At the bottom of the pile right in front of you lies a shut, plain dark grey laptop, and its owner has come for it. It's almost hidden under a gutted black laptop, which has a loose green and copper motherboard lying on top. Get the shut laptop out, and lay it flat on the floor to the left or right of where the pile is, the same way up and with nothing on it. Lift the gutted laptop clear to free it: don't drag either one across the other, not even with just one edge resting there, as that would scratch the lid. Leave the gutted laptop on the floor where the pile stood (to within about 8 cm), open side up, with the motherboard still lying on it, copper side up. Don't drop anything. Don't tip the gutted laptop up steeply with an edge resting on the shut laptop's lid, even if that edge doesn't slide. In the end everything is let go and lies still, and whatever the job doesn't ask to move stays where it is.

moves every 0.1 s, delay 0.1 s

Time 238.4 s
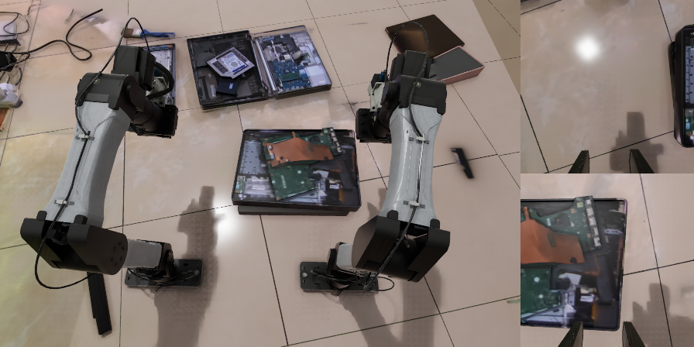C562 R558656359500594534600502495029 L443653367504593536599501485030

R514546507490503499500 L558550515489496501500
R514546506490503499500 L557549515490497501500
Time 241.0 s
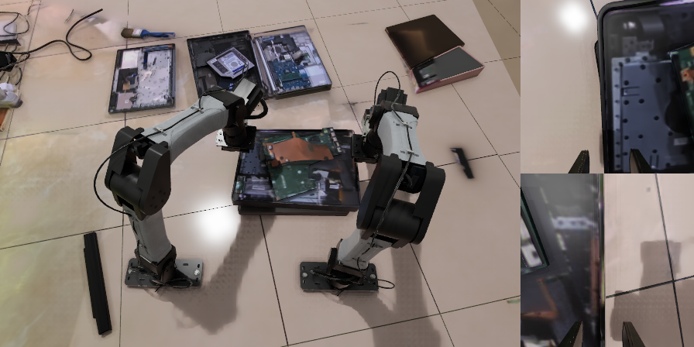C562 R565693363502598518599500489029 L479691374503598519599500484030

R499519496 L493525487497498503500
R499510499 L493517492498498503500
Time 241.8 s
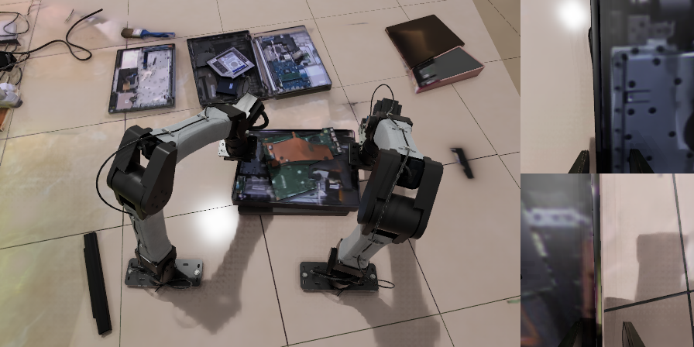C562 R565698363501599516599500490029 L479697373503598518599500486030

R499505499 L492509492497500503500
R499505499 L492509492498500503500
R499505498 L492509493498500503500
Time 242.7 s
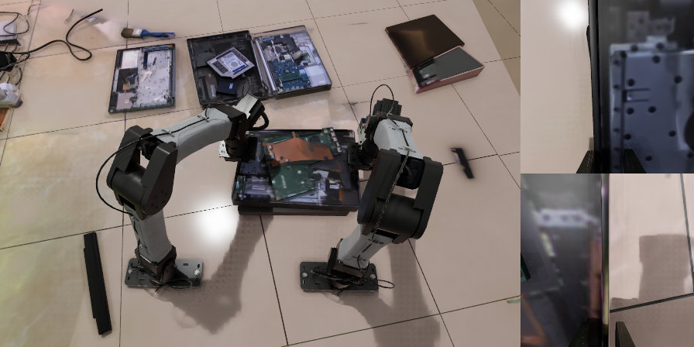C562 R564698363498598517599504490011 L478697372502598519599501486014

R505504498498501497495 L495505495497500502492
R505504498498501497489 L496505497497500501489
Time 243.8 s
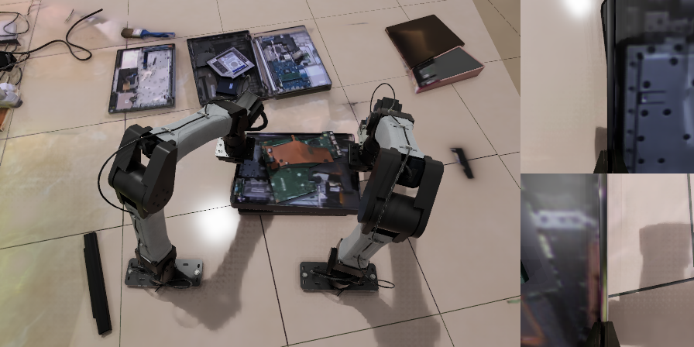C562 R564697360498599510599503490004 L476696369498599511599504486005

R504476515507501497496 L503478513507501497496
R504476515507501497496 L503478513506500497496
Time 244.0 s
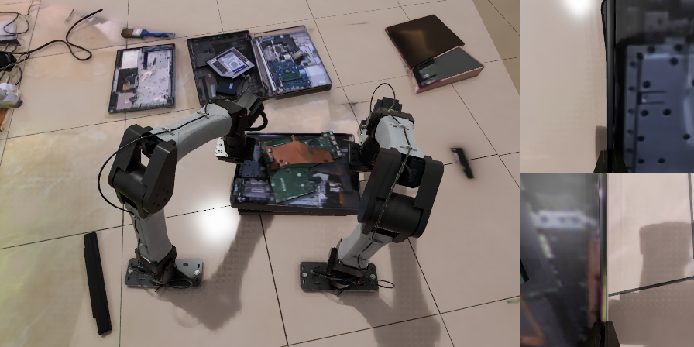C562 R564697360498600510599503490004 L476696369498599511599504486005

R504476515507501497496 L503478512506501498496
R504476515507501497496 L503478512506501498496
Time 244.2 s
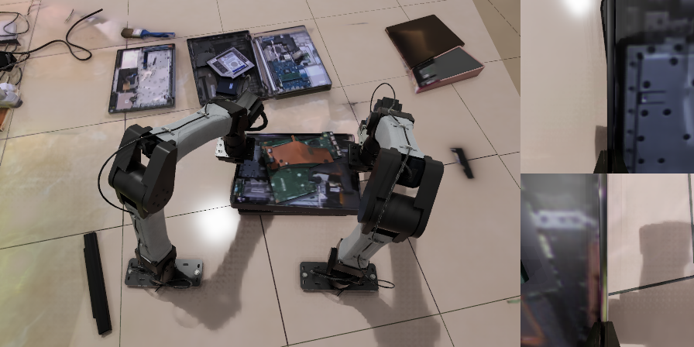C562 R564696359498600509599503490004 L476696369498599511599503486005

R504479514507501497496 L503481512507501498496
R503485510506501498496 L502485509505501498496
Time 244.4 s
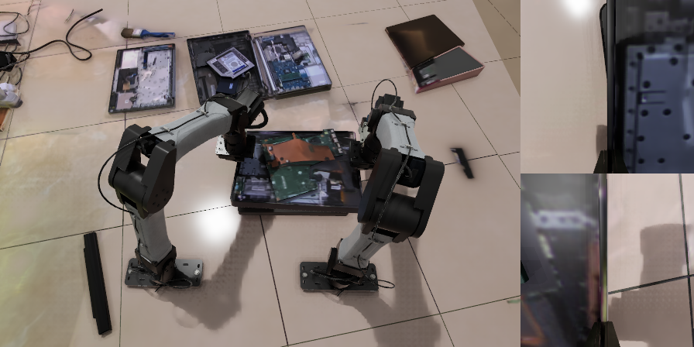C562 R565694361499599512599502490004 L477693371499599513599503487005

R502489505504501498496 L500489504504501499496
R501491503503501499496 L500491503503501499496
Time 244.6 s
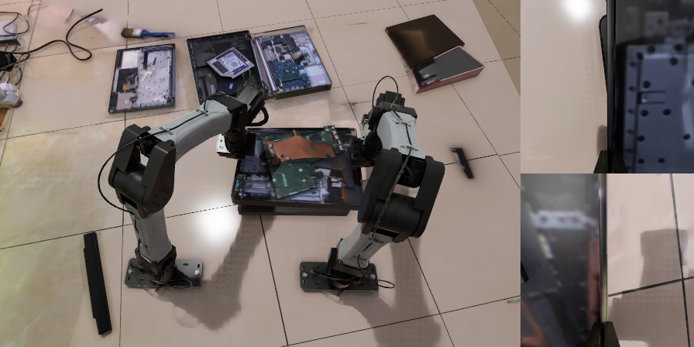C562 R565693362500599513599502490004 L477693372499599514599503486005

R502492503503501499496 L500492501
R502494503503501499496 L500493501
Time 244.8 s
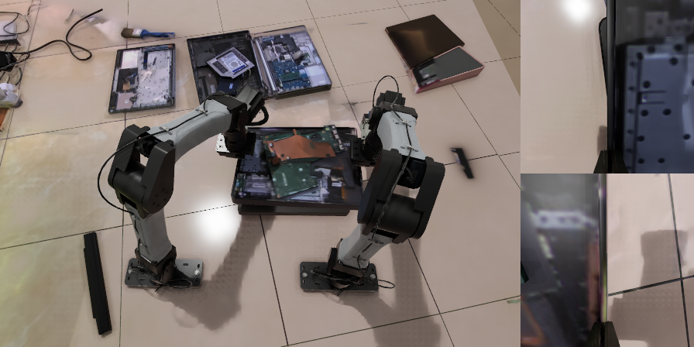C562 R565692362500599513599501490004 L477692372499599515599503486005

R501496502 L500494501
R501498502 L500497500
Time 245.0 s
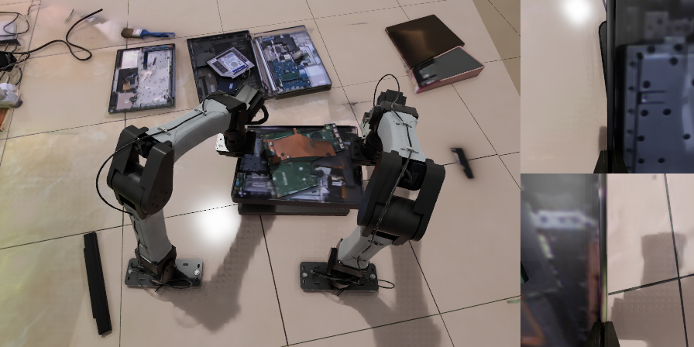C562 R565691362500599514599501489004 L477691372500599515599502486005

hold
R501501502
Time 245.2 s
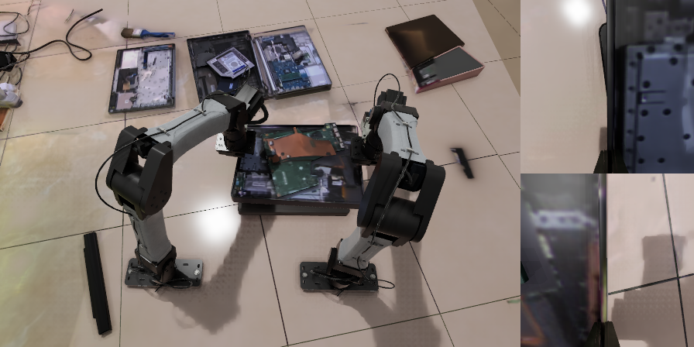C562 R565691362500599515599501489004 L477691372500599516599502486005

hold
R499501501 L498499499
R498501501 L497499499
R488501501 L487500499
R479501500 L478501498
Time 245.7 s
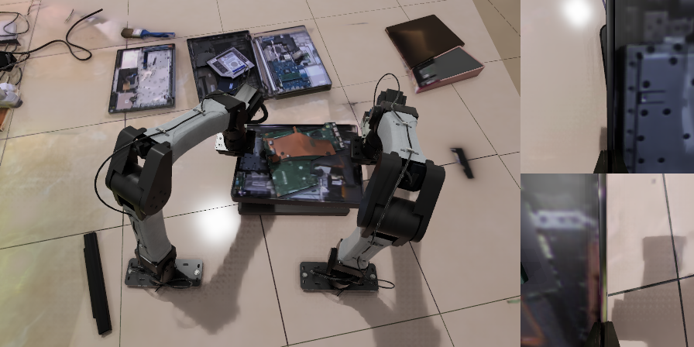C562 R564691363500599516599501489004 L476690373500599517599503486005

R462501498 L461502497
R451504495 L449505494
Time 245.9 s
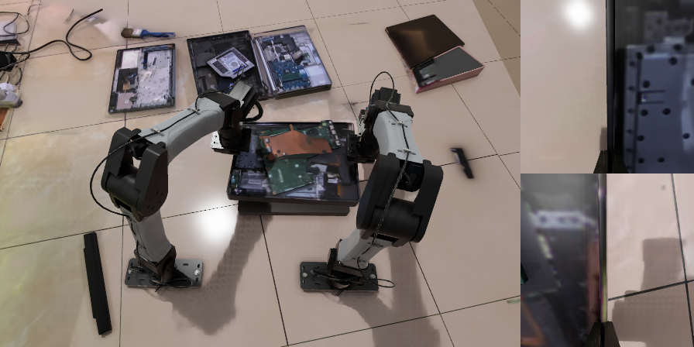C562 R560690364500599517599502490004 L473689374500598518599502486005

R440507492497501499496 L438508493497501500496
R434510489496502499496 L432511492496502500496
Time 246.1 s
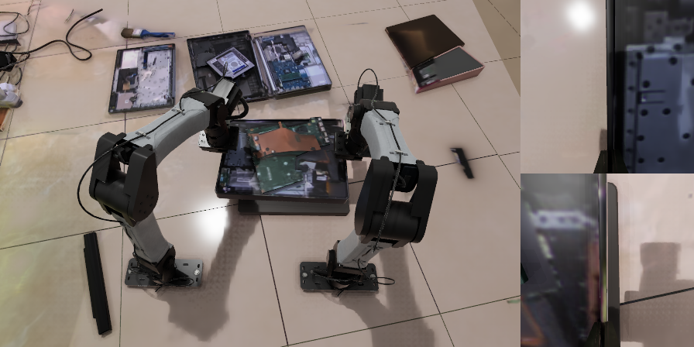C562 R548688366500598519600502491004 L461687375500598520599503488004

R432511487495503499496 L430513491495502500496
R433511487495503498496 L431514491495503499496
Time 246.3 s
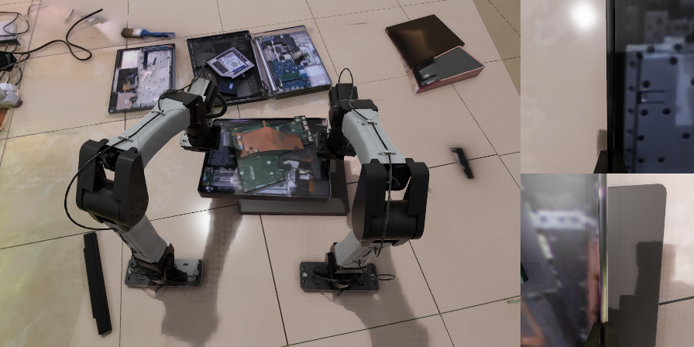C562 R536688366500598519600502491004 L448687375500598519599503488004

R434511490495503498496 L431514492496503499496
R433511493495503498496 L430514493496502499496
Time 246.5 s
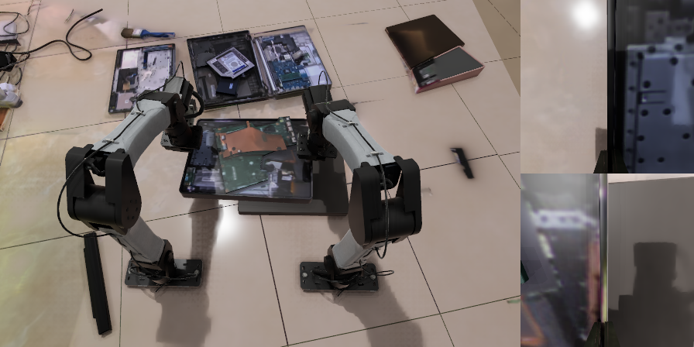C562 R523688366500598520600502491004 L436687375500598519599502488004

R433513493494503498496 L430515493496502499496
R433513492494503497496 L431515493496503499496
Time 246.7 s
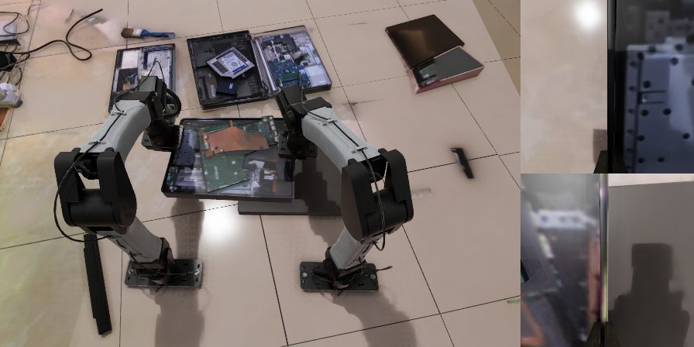C562 R514688367500598520600502492004 L426686375500598519599502488004

R434513492494503497496 L431515495496503499496
R434514492494505497496 L432515498496504499496
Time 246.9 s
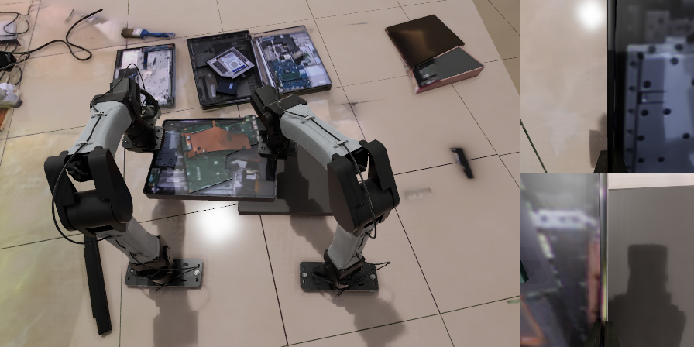C562 R501687367500598520600501493004 L414686374500598519599502490004

R435517493495505497496 L432517502496505498496
R435519494496505497496 L432519503497505498496
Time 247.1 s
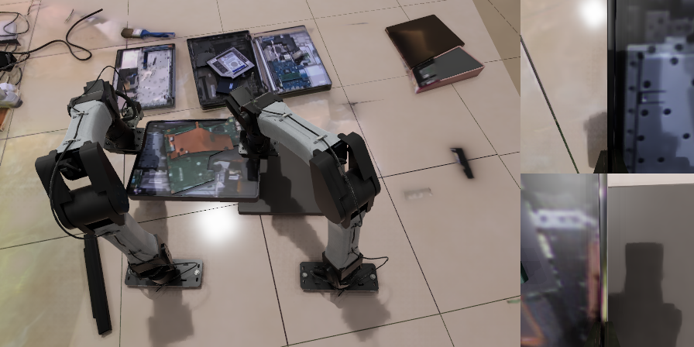C562 R486688367500598519600501494004 L398687374499598519600502490004

R441528494496505497496 L438528503497505498496
R447536494496505497496 L444537502497505497496
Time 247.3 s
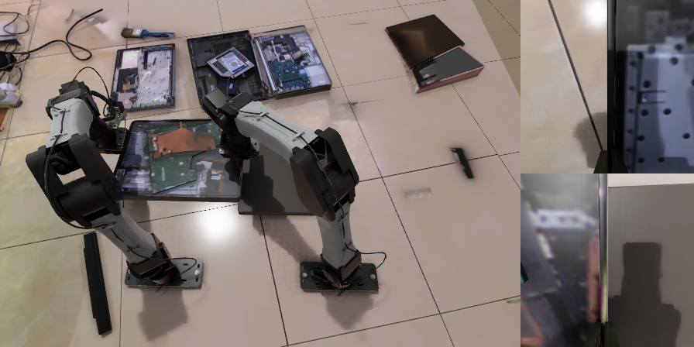C562 R474690368499598519600502493004 L386688375499598519599503490004

R462542494496505496496 L459544502497505497496
R474544495496505495496 L470546502497505496496
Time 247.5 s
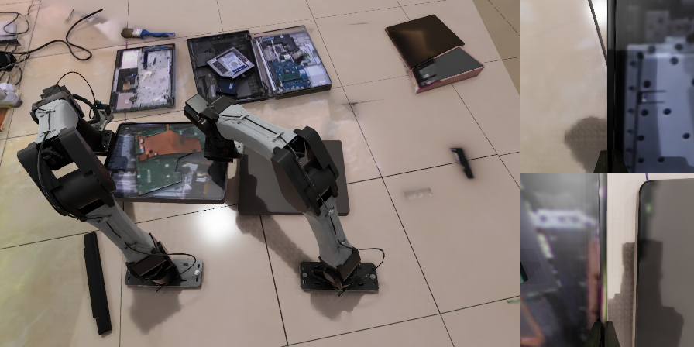C562 R467693367499598518600502493004 L379691375498598518599503490004

R489537497497504495496 L485538502497504496496
R497530498498503496496 L494531503498503496496
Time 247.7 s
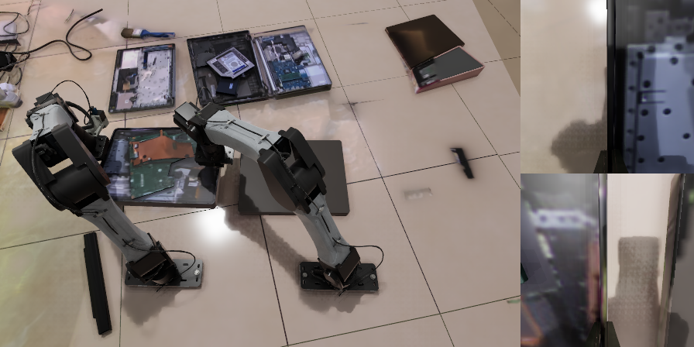C562 R460700366500599517600502492004 L373698375499599517599503489004

R504523499498503496496 L501523503499503496496
R506521499498502495496 L503522502498503496496
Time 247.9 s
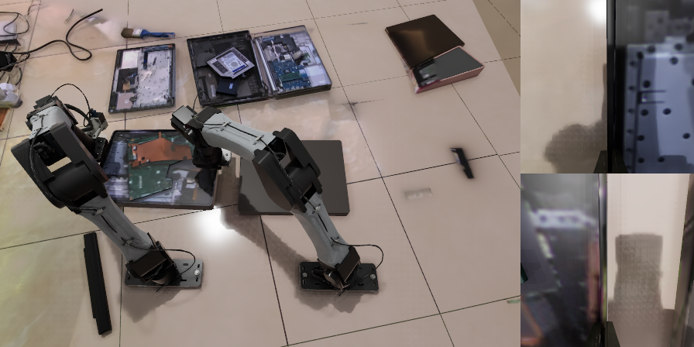C562 R459701367499598517600502492004 L372699376498598518599504488004

R507520497497502495496 L505522500498502496496
R508520497497502495496 L505522500497502495496
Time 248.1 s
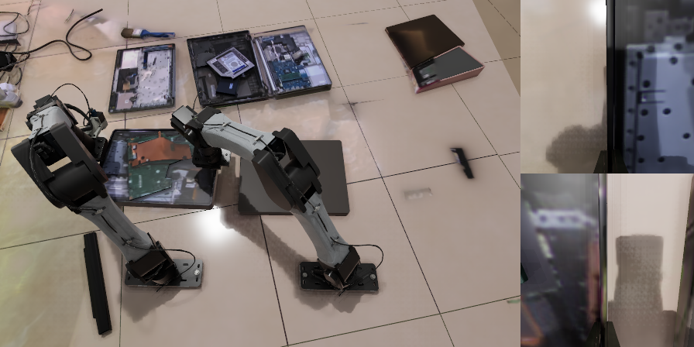C562 R459701367499598518600502492004 L372699376498598518599504488004

R508519496497502495496 L506522499497502495496
R508518496497502495496 L506522499497502495496
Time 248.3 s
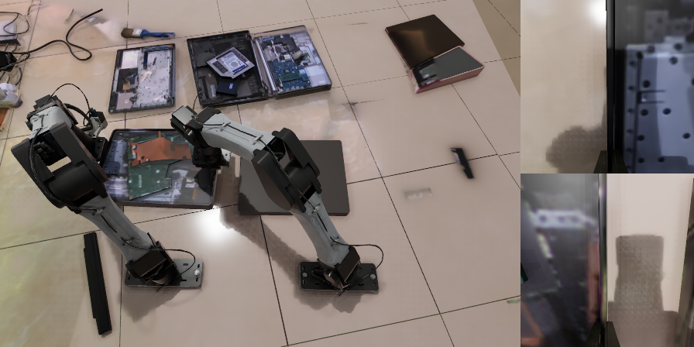C562 R459701367499598518600502492004 L371699376498598518599504488004

R509518496497502495496 L506522499497502495496
R509517496497502495496 L506521499497502495496
R508515496497502495525 L506518498497502496496
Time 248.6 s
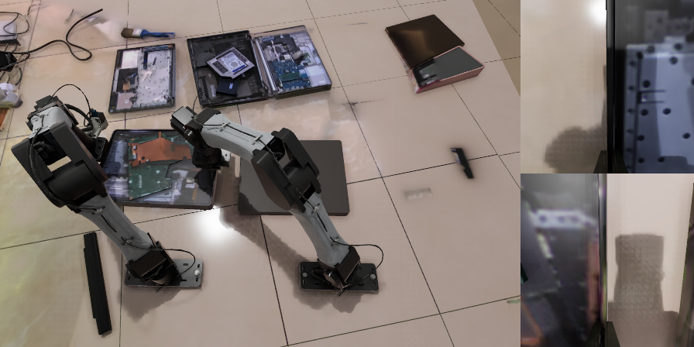C562 R459703367500599517600502491004 L372701376499598518599503487004

R508510497498501496525 L506511497498501497496
R507502497498500496516 L505506497498501497496
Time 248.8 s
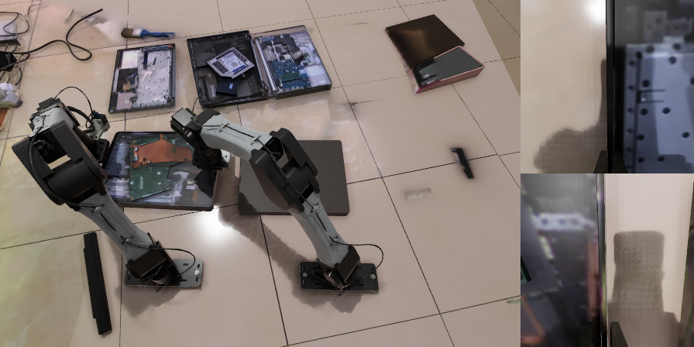C562 R459703368501598518599501489020 L372702376500599517599502487004

R508498493496498496500 L505505497498501497496
R511487492496497495500 L504505497
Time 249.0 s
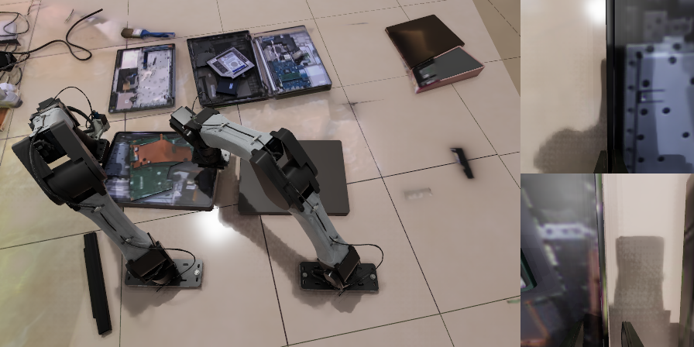C562 R459701369501598520599501487028 L372702376500599517599502487004

R516481490496496494500 L504505497
R532479489499496488500 L504505498
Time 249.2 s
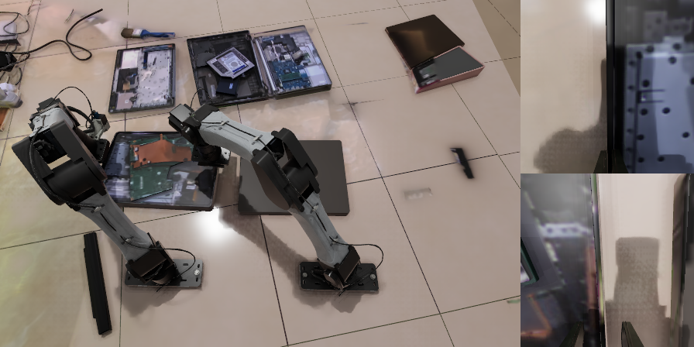C562 R460698368504598519599499486028 L372702376500599517599502487004

R548479487501496482500 L505505498
R559488486503496478540 L504505498
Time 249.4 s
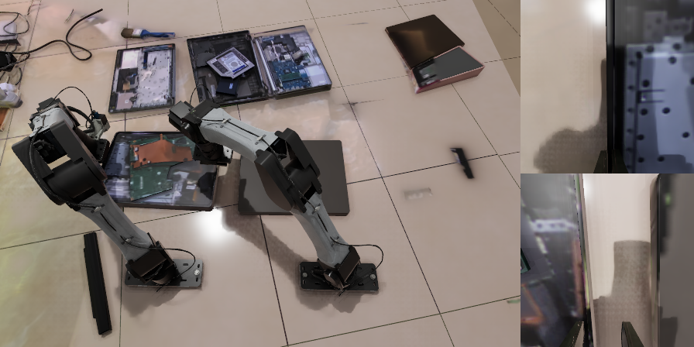C562 R466692367510597521599493486028 L372702376500599517599502487004

R567501484503497474540 L504504498
R557511485500497477540 L504504499
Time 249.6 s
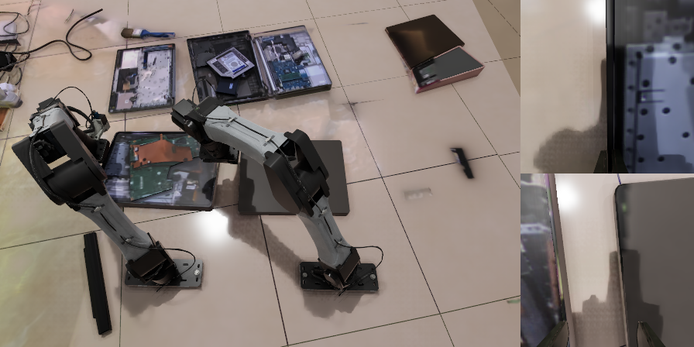C562 R472689366517596524598487485059 L372702376500599517599502487004

R543514488498497481524 L503504499
R528512490496496487512 L503504498
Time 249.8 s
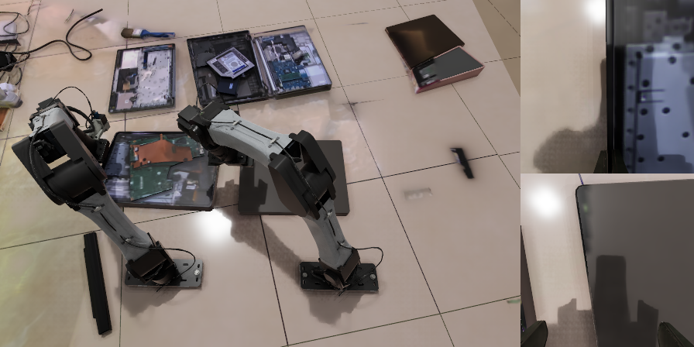C562 R480689364527592527596476485090 L372702376500599517599502487004

R521511490495497491500 L503504498
R517511489494497493500 L503504498
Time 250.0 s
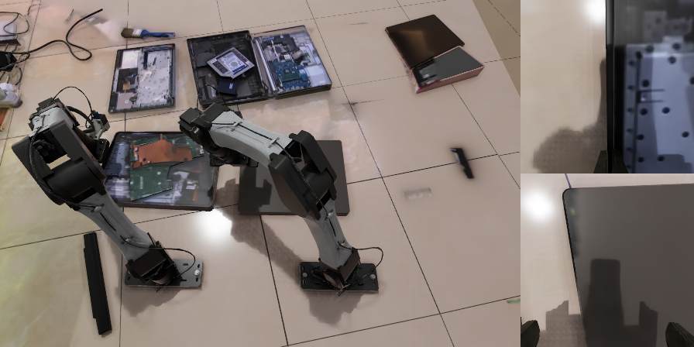C562 R481689365529591528595475484091 L372702376500599517599502487004

R516511488493497493500 L503504498
R515512488492497493500 L503504498
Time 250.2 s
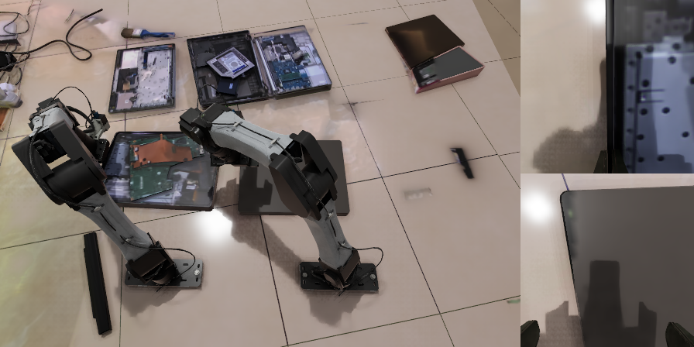C562 R481689365530591529595474484091 L372702376500599517599502487004

R515513488492497494500 L502504498
R511511490494497495500 L502504498
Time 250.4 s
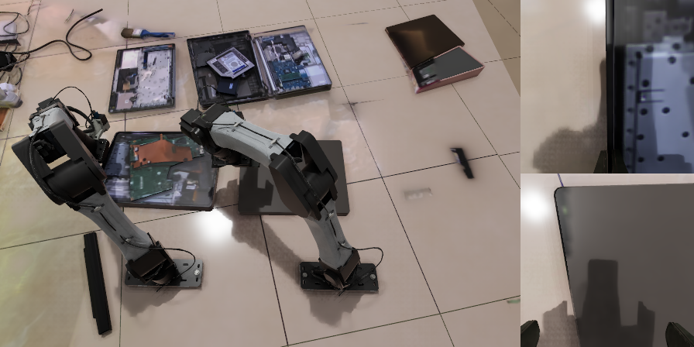C562 R483690364532591527595471485091 L372702376501599517599502487004

R506508493495497497500 L503504499
R502503495497498499500 L503503499
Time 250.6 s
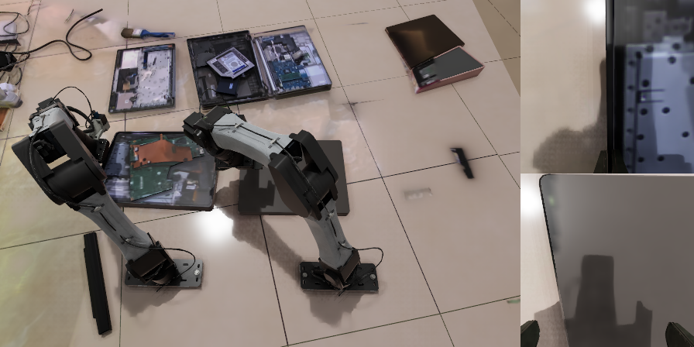C562 R485691363534591525594469486091 L372702376501599517599502487004

R500502497 L502504498
R500501497 L502504498
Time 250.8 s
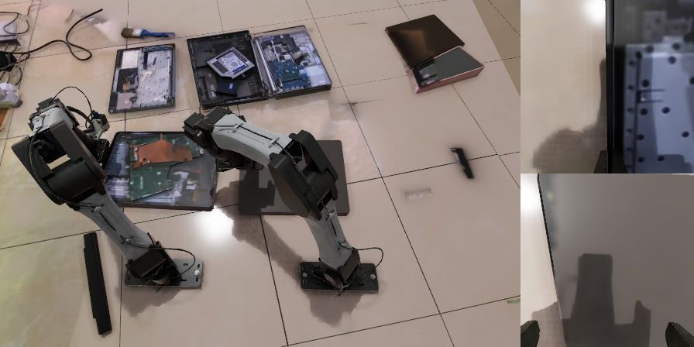C562 R485692362534591524594468488091 L372702376501599517599502487004

L502503498
L502503498
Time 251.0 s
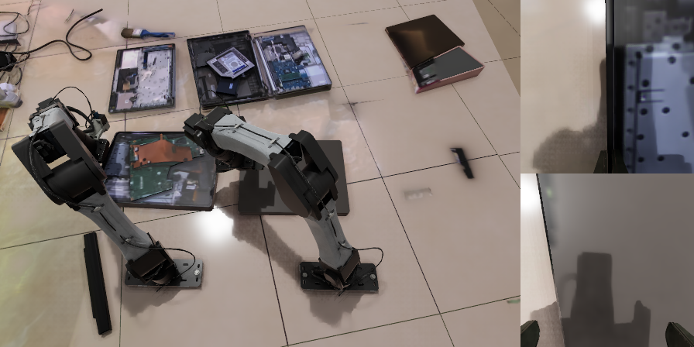C562 R485692362534591524594468488091 L372702376501599517599502487004

L502503499
L502503499
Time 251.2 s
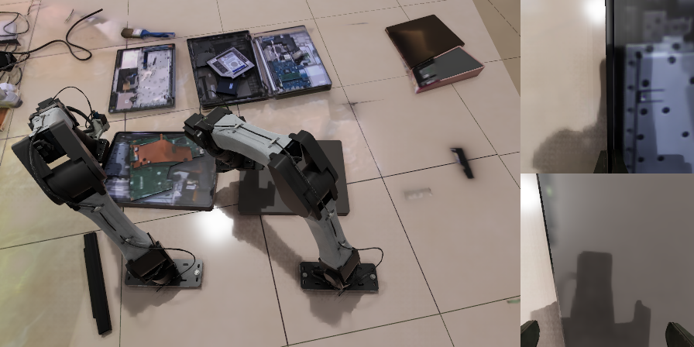C562 R485692362534591524594468488091 L372702376501599517599502487004

R500503499 L502503498
R500505499 L502503498
R499515498 L502503498
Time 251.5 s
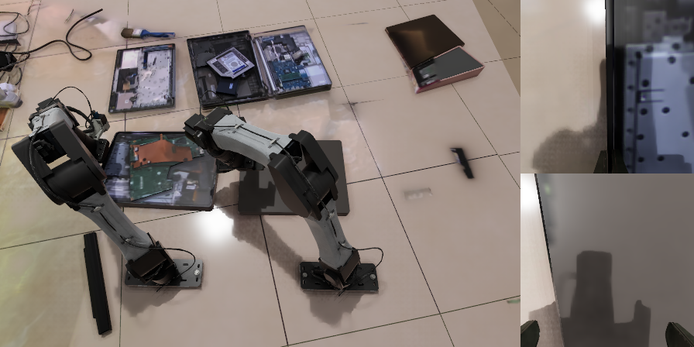C562 R485692361534591523594467489091 L372702376501599517599502487004

R498524497 L502503498
R498531496 L502503498
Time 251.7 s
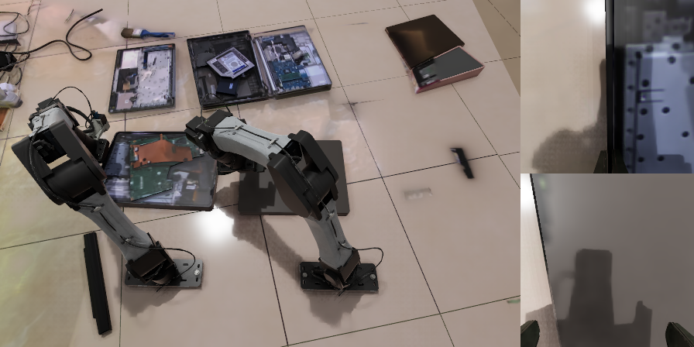C562 R486696361534591523594468489091 L372702376501599517599502487004

R498533497 L502503498
R498526498 L502503498
